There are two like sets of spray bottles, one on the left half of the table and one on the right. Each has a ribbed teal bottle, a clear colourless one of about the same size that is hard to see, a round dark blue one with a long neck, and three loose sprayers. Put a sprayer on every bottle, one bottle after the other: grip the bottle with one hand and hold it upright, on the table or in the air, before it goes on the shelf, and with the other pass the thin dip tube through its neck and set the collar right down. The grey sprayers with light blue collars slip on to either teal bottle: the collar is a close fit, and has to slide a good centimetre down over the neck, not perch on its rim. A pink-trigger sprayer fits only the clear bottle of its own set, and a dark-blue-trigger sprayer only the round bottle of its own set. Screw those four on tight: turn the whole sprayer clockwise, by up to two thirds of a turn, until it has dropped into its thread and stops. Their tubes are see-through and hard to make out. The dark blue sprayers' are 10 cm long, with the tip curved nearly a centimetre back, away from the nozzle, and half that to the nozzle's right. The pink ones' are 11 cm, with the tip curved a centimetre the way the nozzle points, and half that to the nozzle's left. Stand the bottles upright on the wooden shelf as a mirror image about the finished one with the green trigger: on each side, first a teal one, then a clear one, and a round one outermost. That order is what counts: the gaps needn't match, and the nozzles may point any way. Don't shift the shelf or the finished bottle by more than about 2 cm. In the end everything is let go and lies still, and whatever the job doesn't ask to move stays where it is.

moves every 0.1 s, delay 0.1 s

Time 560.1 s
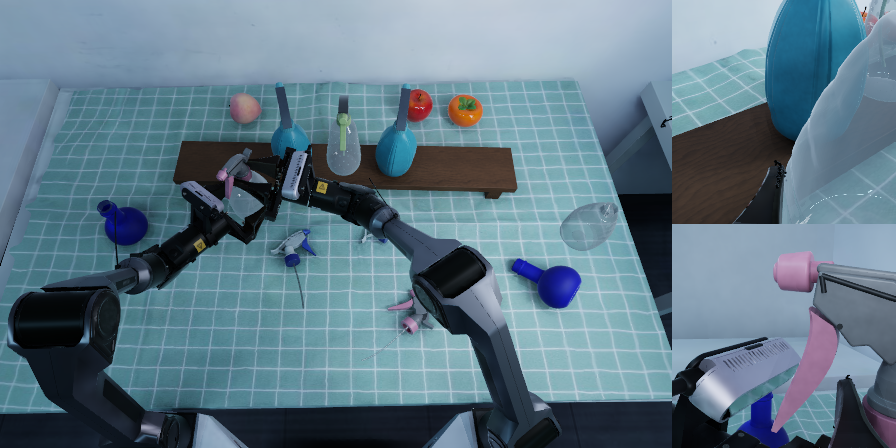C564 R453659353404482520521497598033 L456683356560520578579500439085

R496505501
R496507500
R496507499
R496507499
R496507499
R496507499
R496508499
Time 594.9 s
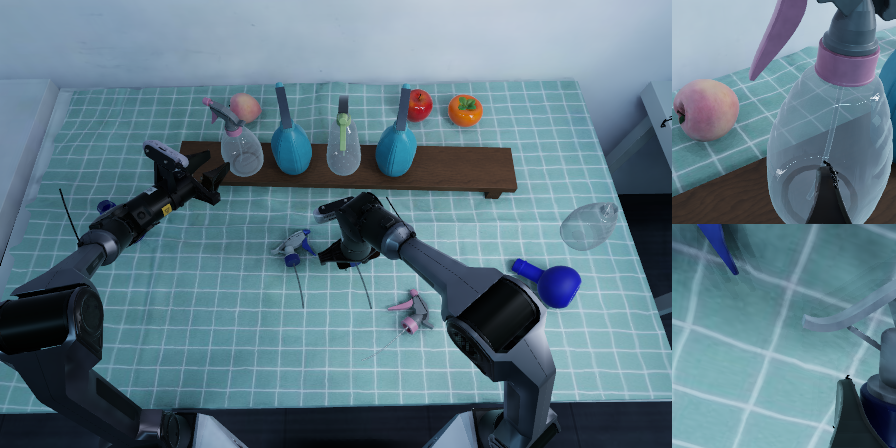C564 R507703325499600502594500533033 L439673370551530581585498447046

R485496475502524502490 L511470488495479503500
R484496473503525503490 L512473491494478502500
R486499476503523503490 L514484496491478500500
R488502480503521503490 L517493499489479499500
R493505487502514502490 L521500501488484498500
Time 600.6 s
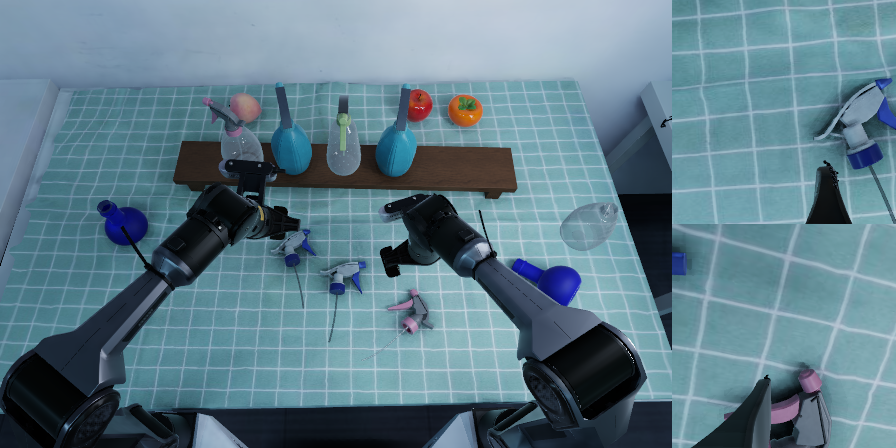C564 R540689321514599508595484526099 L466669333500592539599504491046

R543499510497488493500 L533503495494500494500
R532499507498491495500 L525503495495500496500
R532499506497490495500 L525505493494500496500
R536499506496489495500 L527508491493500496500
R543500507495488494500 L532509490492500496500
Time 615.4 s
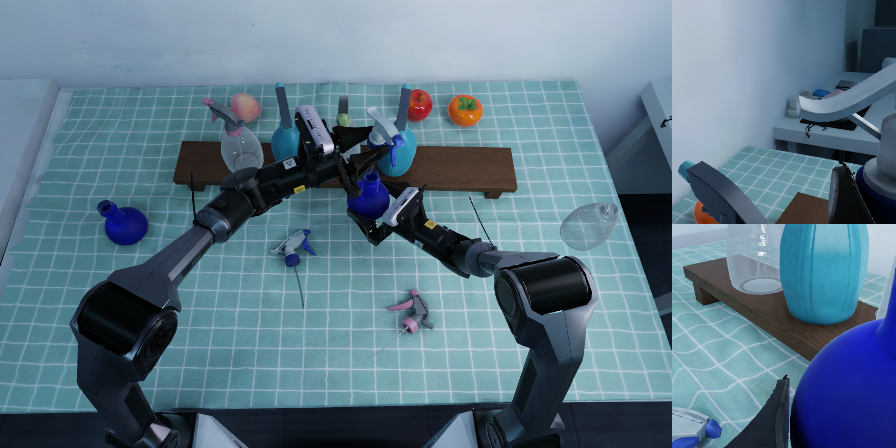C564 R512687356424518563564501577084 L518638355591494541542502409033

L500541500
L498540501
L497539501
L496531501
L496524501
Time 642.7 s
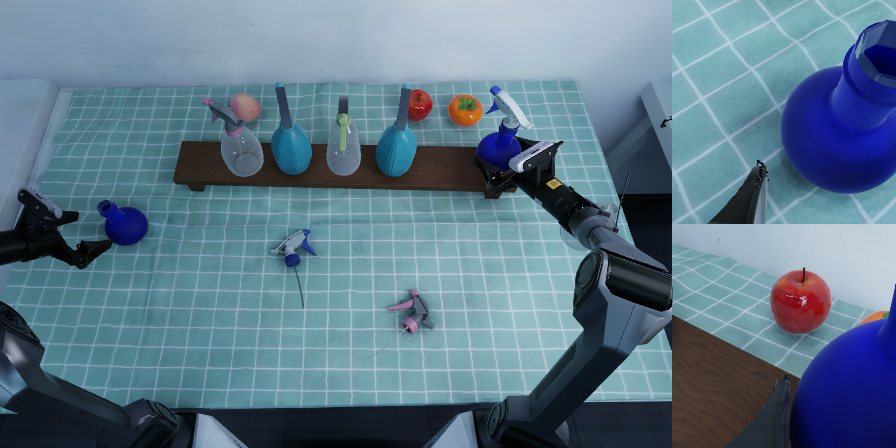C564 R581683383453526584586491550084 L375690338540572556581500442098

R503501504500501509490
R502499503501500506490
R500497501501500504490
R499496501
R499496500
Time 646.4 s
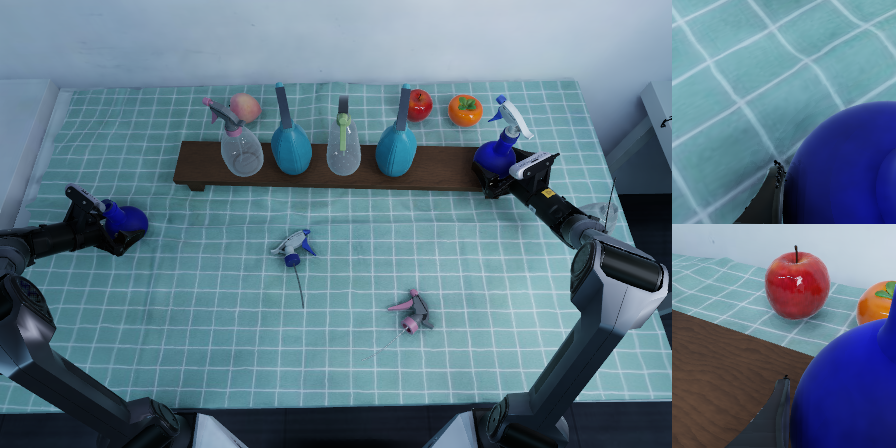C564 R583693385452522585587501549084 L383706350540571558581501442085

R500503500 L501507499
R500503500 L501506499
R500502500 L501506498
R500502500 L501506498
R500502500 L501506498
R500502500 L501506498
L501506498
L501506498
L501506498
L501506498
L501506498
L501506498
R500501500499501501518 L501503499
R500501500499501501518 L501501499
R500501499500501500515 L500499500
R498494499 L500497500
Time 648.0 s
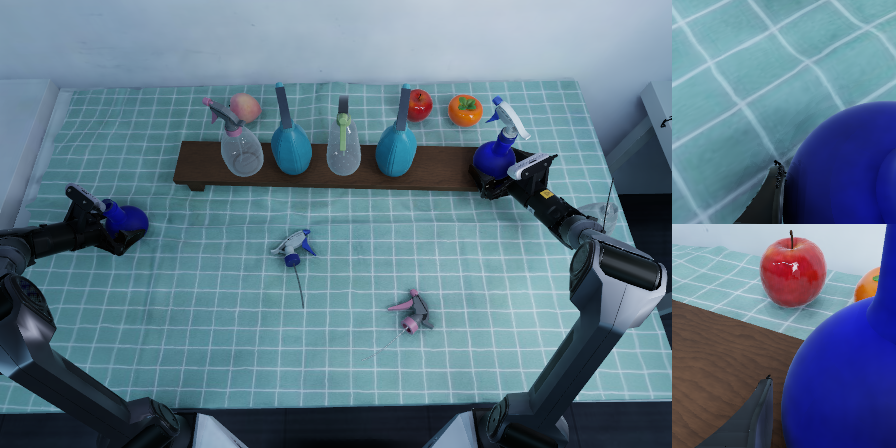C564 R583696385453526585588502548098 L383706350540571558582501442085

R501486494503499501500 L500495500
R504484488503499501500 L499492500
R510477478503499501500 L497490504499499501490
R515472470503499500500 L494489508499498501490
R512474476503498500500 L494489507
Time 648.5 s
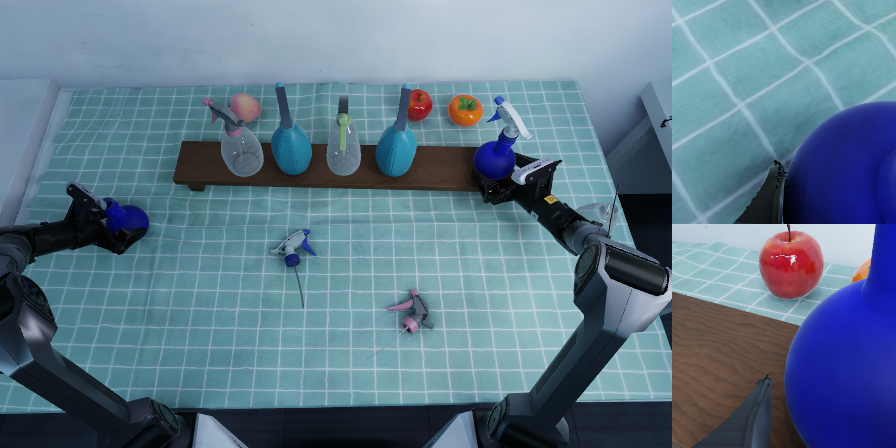C564 R586695380454526585588504547099 L383706351540572557582500443085

R511467481504500500460 L493488508501497500490
R509461485504502501460 L492487509501497500490
R507463487504502501460 L493488509
R505459496505505502479 L493487509501498501490
R503456504505508502492 L494487508501498501490
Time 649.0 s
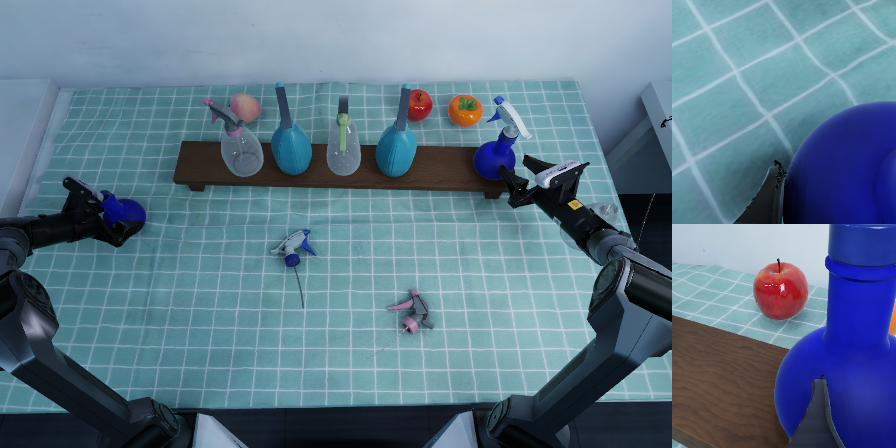C564 R591684374457523587590502544051 L381704354538572558584499445085

R502453509505510503500 L493487508
R501451511505511504500 L492487511501497501490
R499450511505512505500 L491489513501496501490
R498449510505512506500 L491489514501496501490
R498461507504509505500 L492490510501497501490
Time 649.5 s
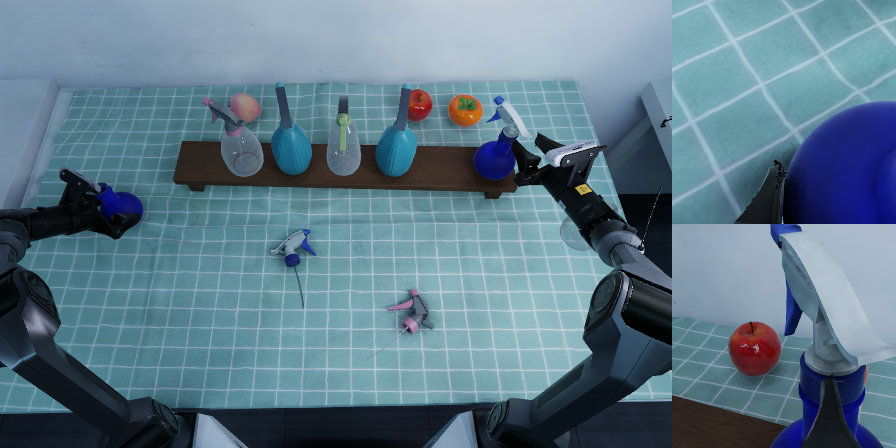C564 R592669377467518593594504533047 L379703358536573558585499448085

R496461505504509507500 L491490510501496501490
R493456505505510508500 L491490512502496501490
R493452504505511509500 L490489514502496501490
R487450502504512513500 L489488517502495501490
R483451499503512515500 L489487518502495500490
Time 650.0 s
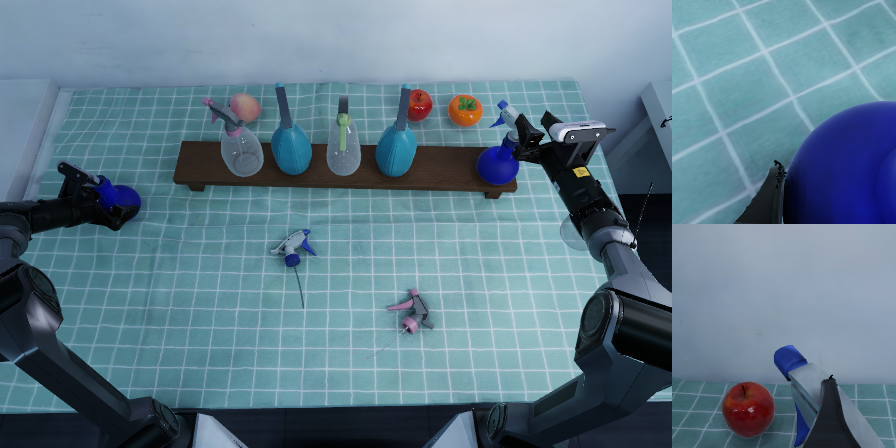C564 R589654380481512597598513518047 L377703363533573560588500452085

R486460498502510513500 L490488515502495500490
R480467495500509515500 L491490514502496500490
R475471493497508517500 L491491514502495501490
R466478491494507520500 L490491515502495501490
R460485488491505520500 L490491516502495501490
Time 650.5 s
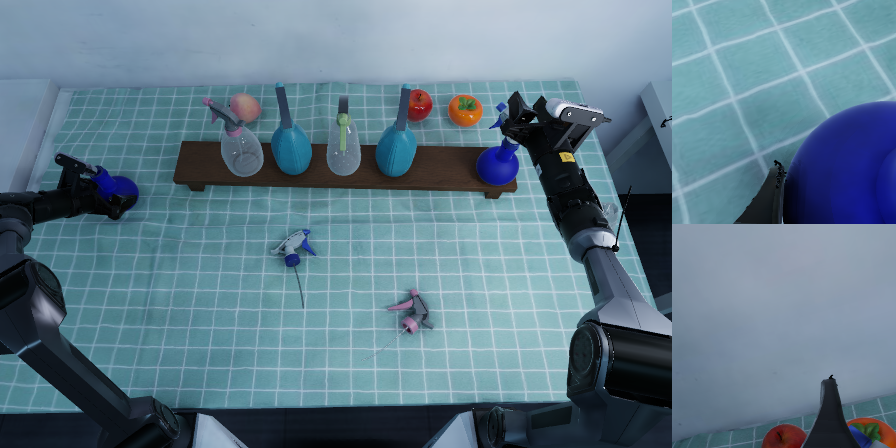C564 R580642380492513599594533503047 L374703369530572563591499458085

R471488491494503514500 L492491511502497501490
R472494490493501512500 L493490510502497501490
R469497489492500511500 L492490511502497501490
R468498489492499510500 L492490511502496501490
R465500488491498509500 L493491508502497501490
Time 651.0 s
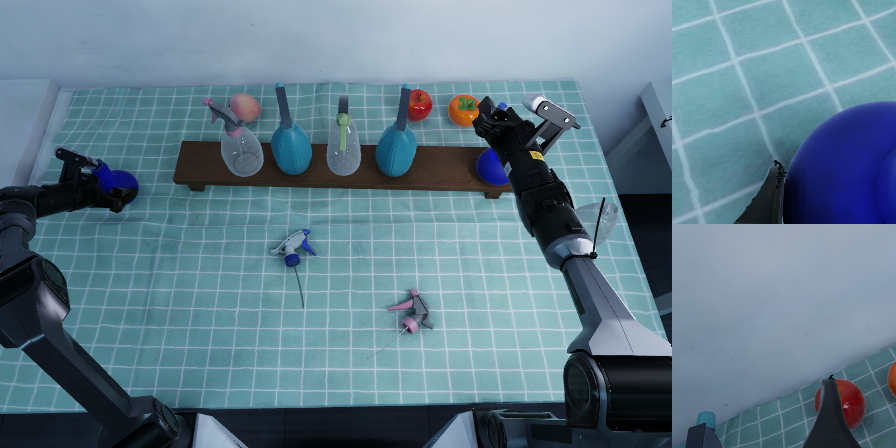C564 R566644375492527596586551493047 L373704373528572564592499461085

R464502487491497509500 L494493505502498501490
R463503486490496508500 L495493504
R462504485490495507500 L495493504
R461504484489494506500 L495493504503499501490
R461505483489493505500 L495493505503499501490
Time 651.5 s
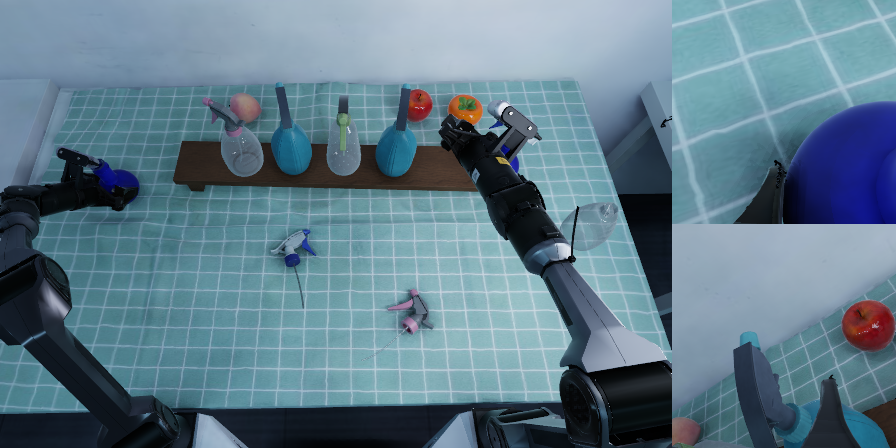C564 R552650370486541590581557486047 L372706374527572564593499463085

R473500488494495504500 L495493504
R474500487494494502500 L496494503
R471501486494493502500 L496496503
R466504483491492502500 L496498503
R473500487494494502500 L496498503
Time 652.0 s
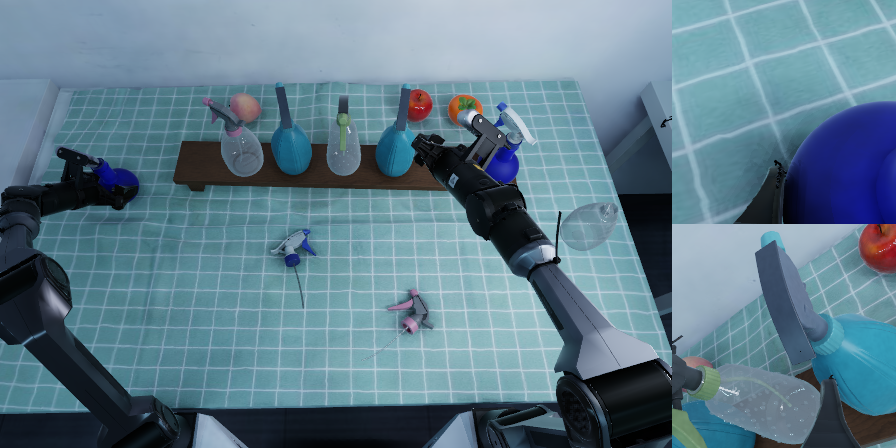C564 R538656363476555580578560483047 L372706375526571565593499464085

R473501486494494501500 L496498502
R471505485493492500500 L496499502
R466509482491491500500 L496499501
R474505487493493500500 L496499501
R474506485493493500500 L497500501
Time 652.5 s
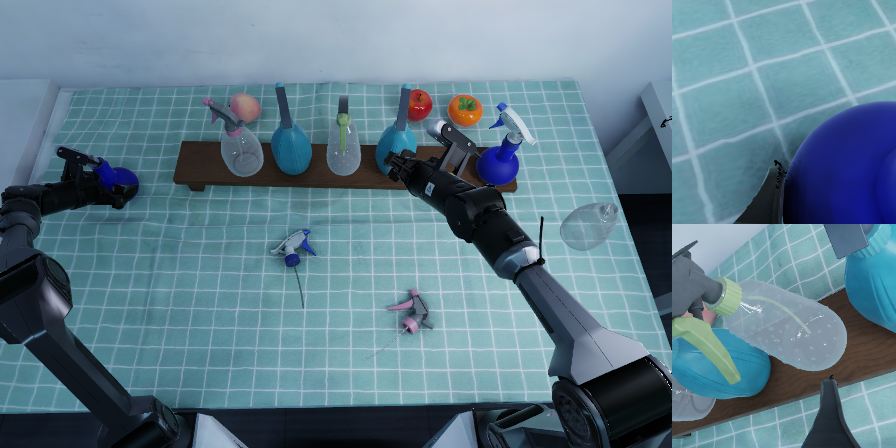C564 R526660355468565569579558483047 L371706376526571566593500464085

R471507483493491499500 L497501501
R467510480491490498500 L497501500
R464511477490488498500 L497502500
R464511476490487498500 L497503499
R466510477491488498500 L498503499
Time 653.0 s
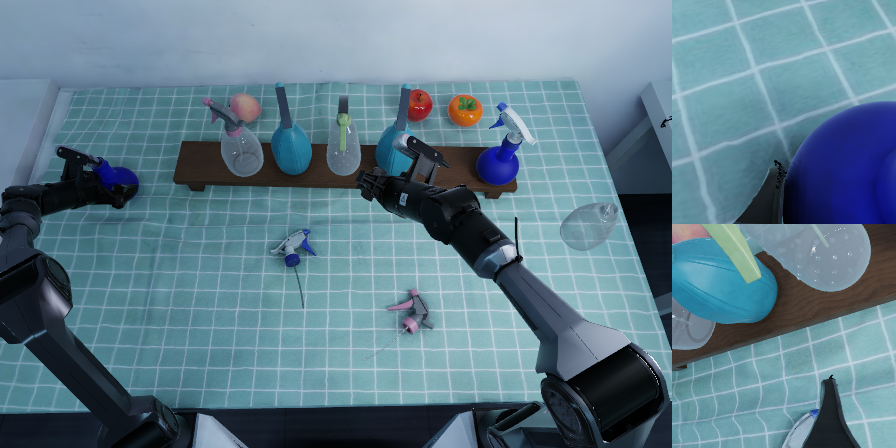C564 R514666346461574555583554485047 L371706376526570566593500464085

R466510476491487497500 L498503499
R467511476491486496500 L497503499
R470510478492487496500 L497503499
R469510477493486495500 L498503499
R468511477493485494500 L498503499
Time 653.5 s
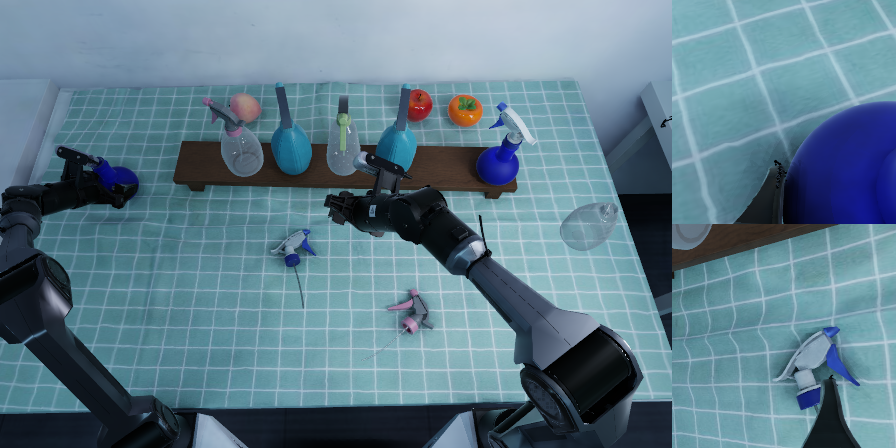C564 R501672336458583535587548492047 L371706376526570567593500464085

R473509481494487495500 L498503499
R473511481494485494500 L498503499
R471514481494483493500 L499502499
R477510486496487494500 L499502499
R476514489497485492500 L499502499
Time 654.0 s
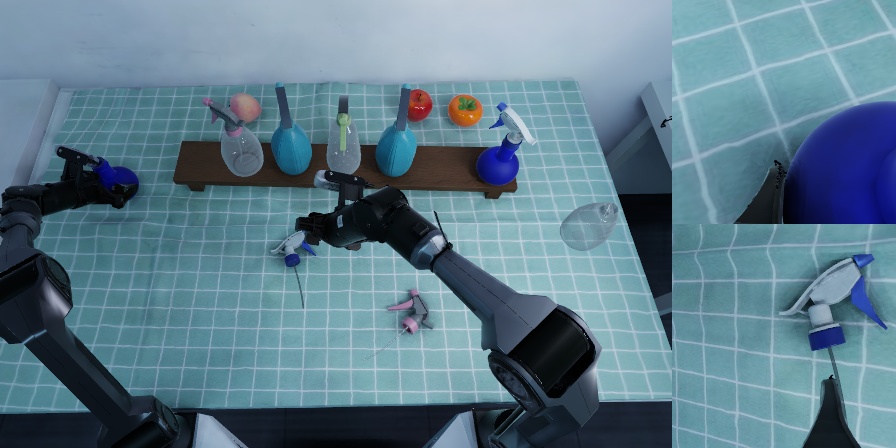C564 R490679327460590518592540505047 L371706376526570567593500464085

R475515492498485491500 L500502499
R481512496499487492500 L500502499
R485513501501488492500 L500502500
R488512506502490492500 L500502500
R489511509503490493500
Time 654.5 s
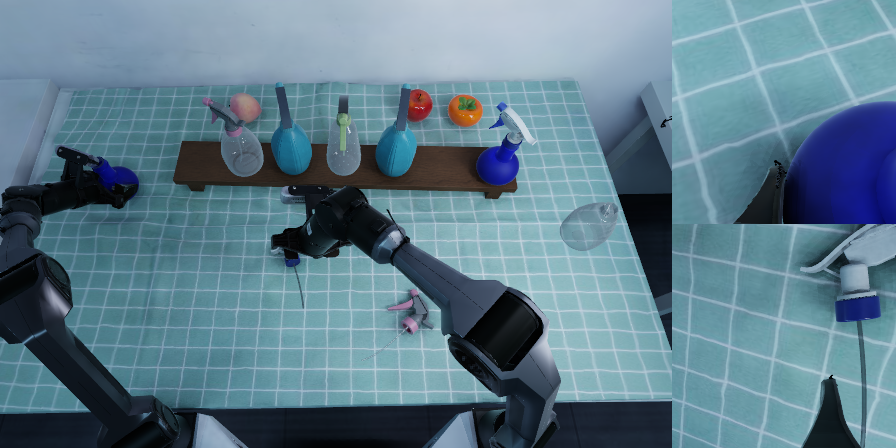C564 R482686324468594507593531519047 L371706376526570567593500464085

R491509509503492493500 L500502499
R494505506503494495500 L499502499
R496502506503495496500 L499502499
R497501507503496497500 L500502499
R497501508504496497500 L500502499
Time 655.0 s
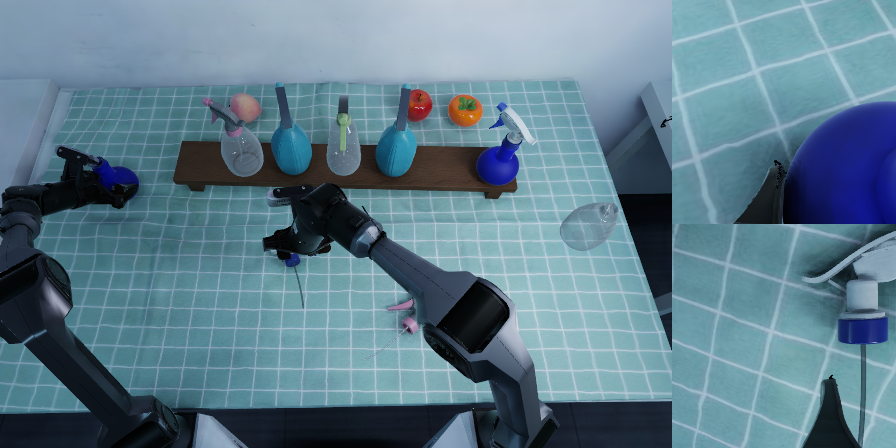C564 R479691326475597505594523526047 L371706376526570567593500464085

R497502508504496497500 L500502500
R497502508504496497500 L500502499
R497502508503496498500
R498499506503497498500 L499502499
R499497504502498499500 L500502499
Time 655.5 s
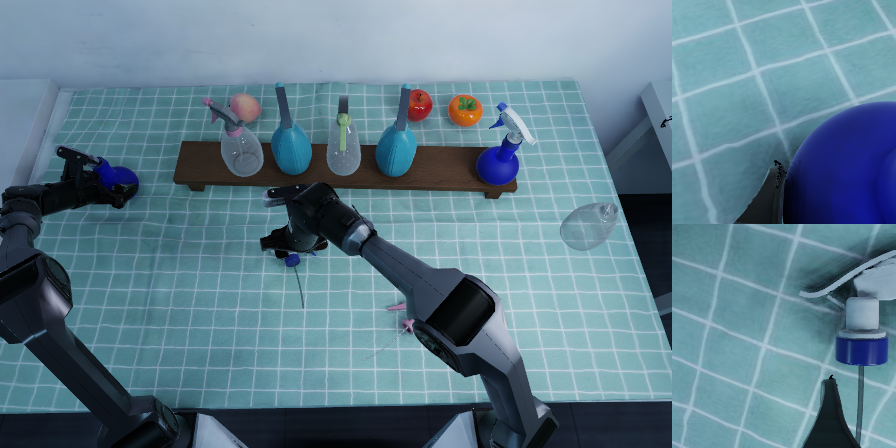C564 R478694328478597506593519530047 L371706376526570567593500464085

R500495503
R499495503
R499495503 L500502499
R499495503 L500502499
R500496502
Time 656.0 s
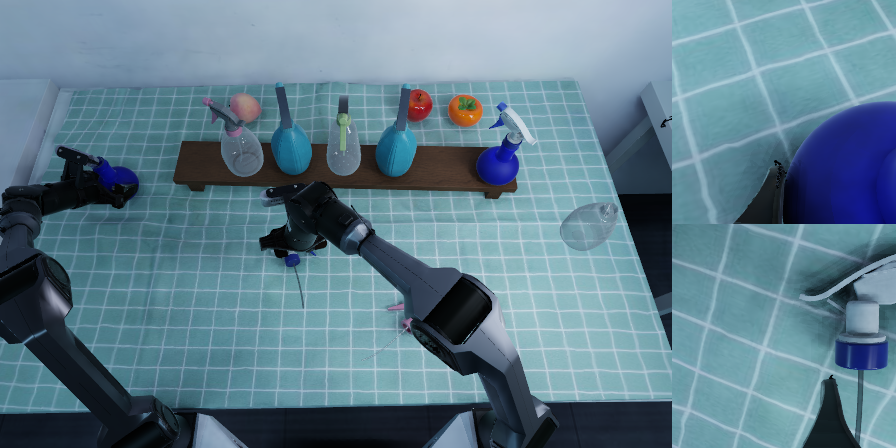C564 R477694329478597507593519531046 L371706376526570567593500464085

R500498501
hold
L500502499
L500502499
L500502500500499500516
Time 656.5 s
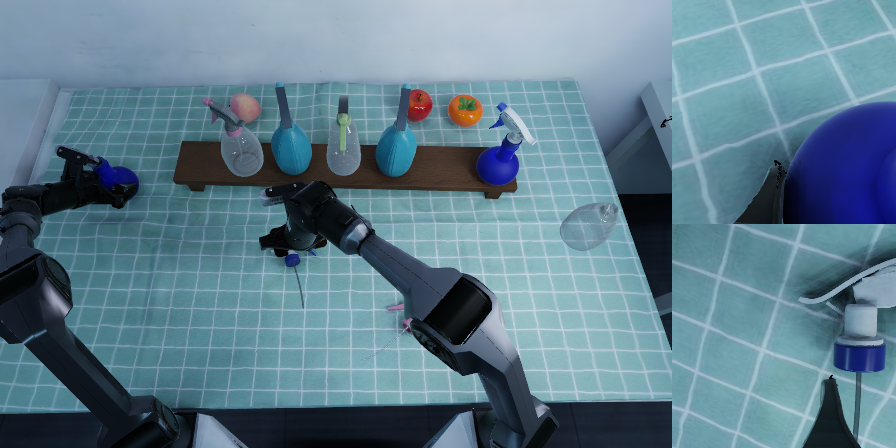C564 R477693329479597507593518532046 L371706376526570567593500464085

L500502500500499500516
L500502499499499500513
L501494500
L502485502
L502485502
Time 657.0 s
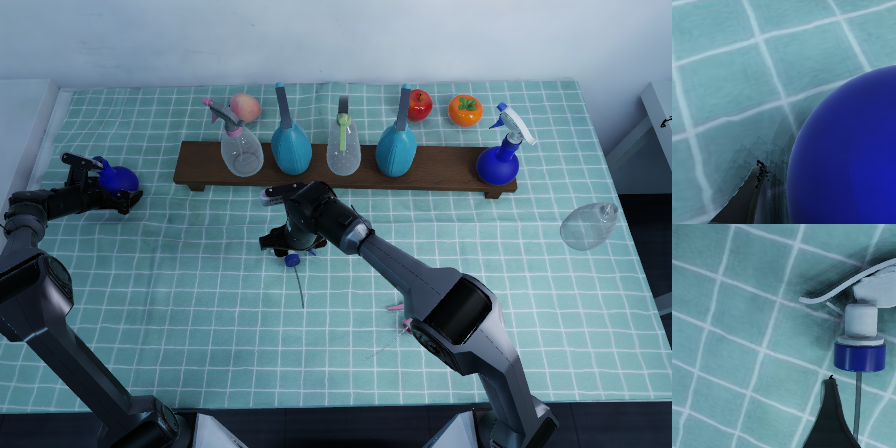C564 R477693329479597507593518532046 L370711375524572565594500466098

L501486502
L501490502
L501494501
L499492496
L497489490
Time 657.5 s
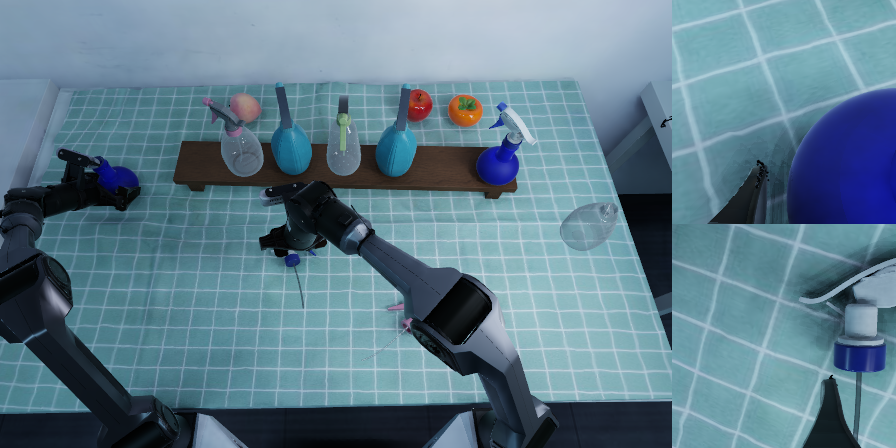C564 R477693329479597507593518532046 L371707376524571566594500465098

L494479481
L489473472
L486473465496496501500
L486475461493493502500
L486487461490487504500
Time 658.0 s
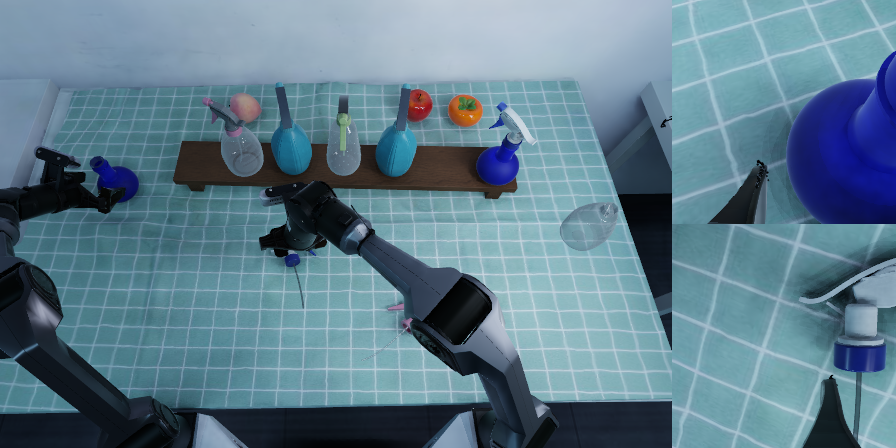C564 R477693329479597507593518532046 L367696368522571566594502466098

L486497461488483505500
L482505463489480508500
L477508465490478510500
L474509468493477512500
L472509470495476513500
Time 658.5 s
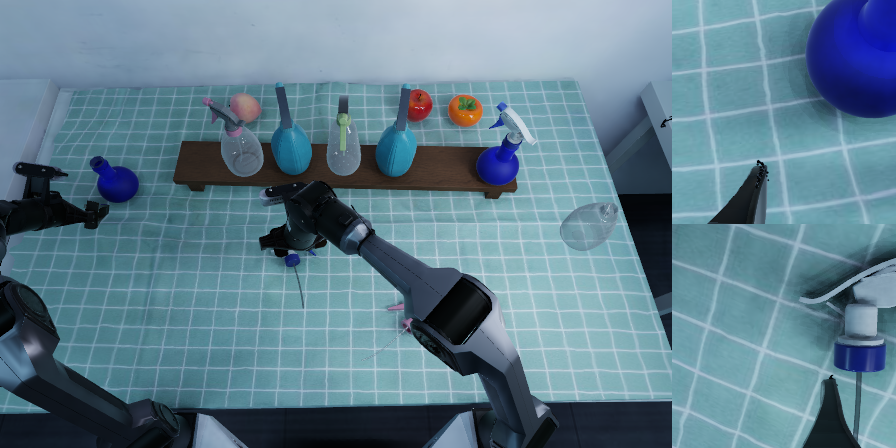C564 R477693329478597508593518532046 L363693352502582558599506487098

L471508474499477514500
L471506477501478515500
L473503483505480516500
L474500488509481517500
L479497496514485516500
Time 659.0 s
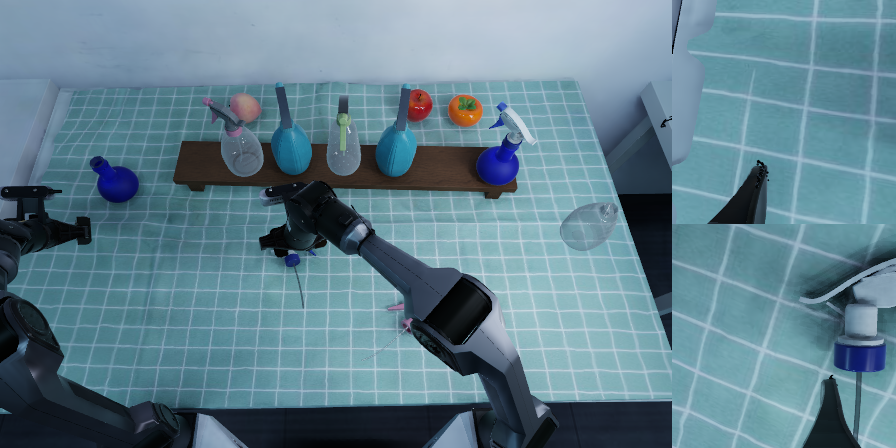C564 R477693329478597508593518532046 L352695341470580552595525517098

L483495502517488516500
L486494504515491514500
L495494508516496509500
L502493513519500507500
L514495521523505505500
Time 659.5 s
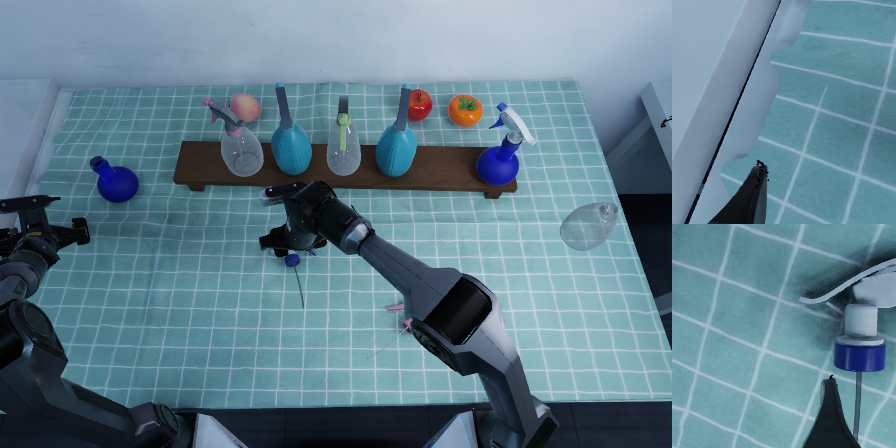C564 R477693329478597508593518532046 L347694341449564558586536537098

L522495526526508503500
L529499527526510499500
L533502525524511496500
L538504522523513494500
L539506520521513493500
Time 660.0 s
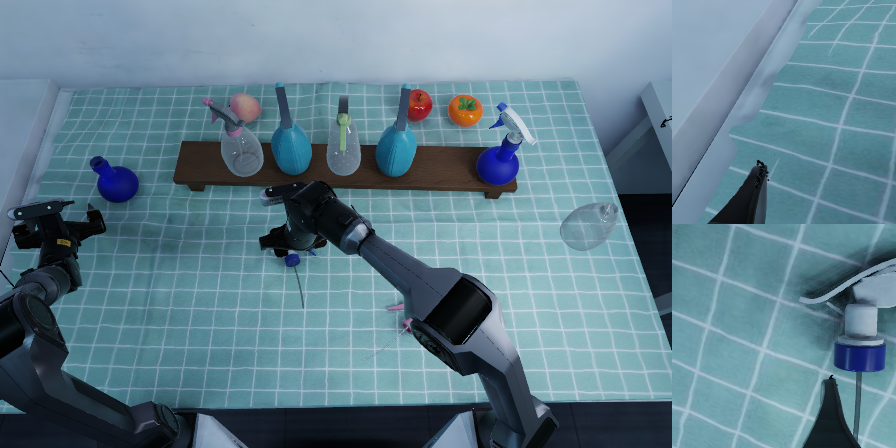C564 R477693329478597508593518532046 L355692350454541579589525539098

L531505514515510494500
L527507510512509494500
L524508507510508494500
L523510505509508494500
L522510504508507494500
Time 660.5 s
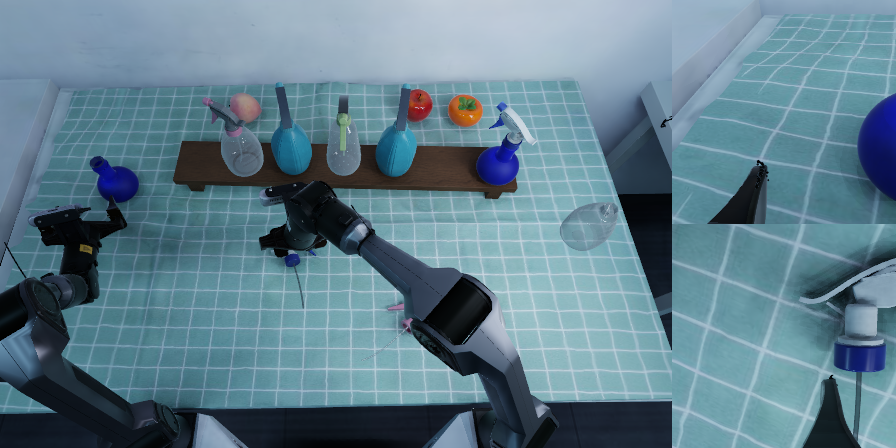C564 R477693329478597508593518532046 L365694355467528590594511532098

L517508503506506496500
L514507502505505496500
L513508501504504497500
L512509500504503497500
L513510500504503497500
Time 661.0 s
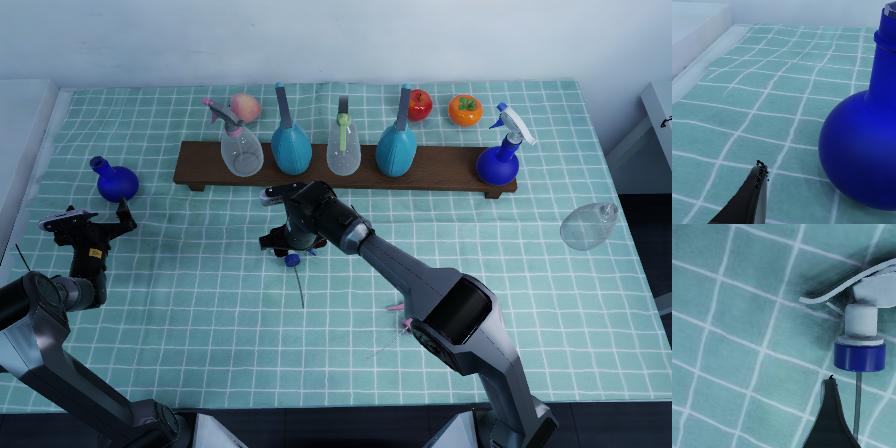C564 R477693329478597508593518532046 L369696356473523593596504527098

L512510500504504497500
L511508500503503497500
L508506500502502498500
L507505499
L506504499
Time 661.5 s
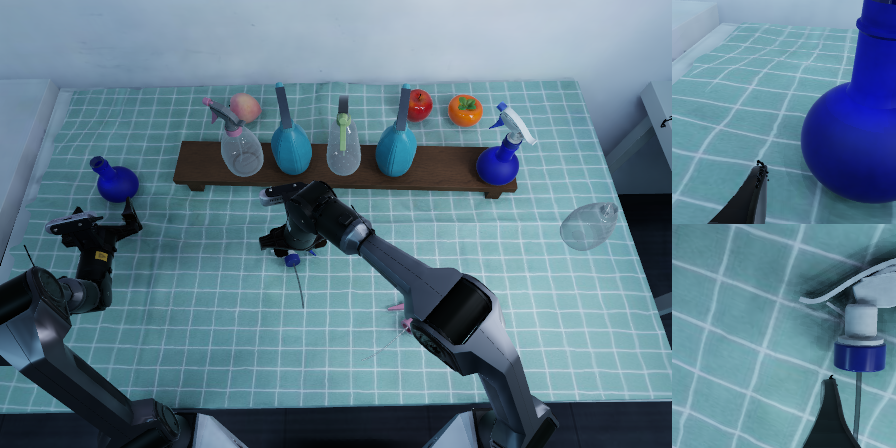C564 R477693329478597508593518532046 L372698356476521595597501525098

L505504499
L505504499
L505504499
L504503499
L502502499
